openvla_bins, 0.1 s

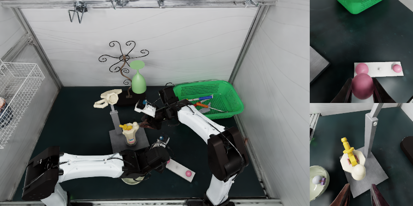R -56 90 835, -78 34 52, 13 -73 67, 35. L 32 233 793, 43 3 90, 84 37 -41, 35. Camera 878, 0 -65 -76

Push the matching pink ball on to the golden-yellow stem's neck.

128 128 128 128 128 128 94 114 121 123 132 141 132 0
